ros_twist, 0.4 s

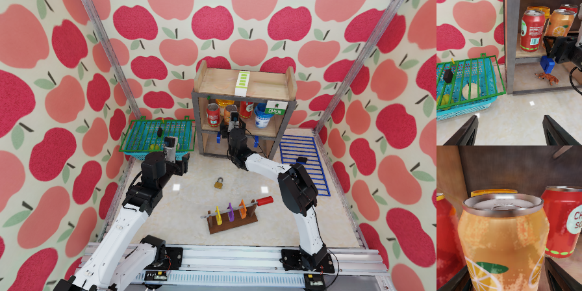R 552 5 253, 100 6 2, 6 -100 0, 77. L 324 221 282, 91 -22 -35, -24 -97 -1, 70. Camera -94 55 867, 62 1 -78, 2 -100 0

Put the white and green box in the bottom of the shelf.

right_twist: {linear: {x: -0.093, y: -0.020, z: 0.009}, angular: {x: -0.02, y: 0.00, z: -0.02}}
right_gripper: {position: 0.076}
left_twist: {linear: {x: 0.072, y: -0.101, z: 0.079}, angular: {x: -0.03, y: -0.12, z: 0.01}}
left_gripper: {position: 0.070}
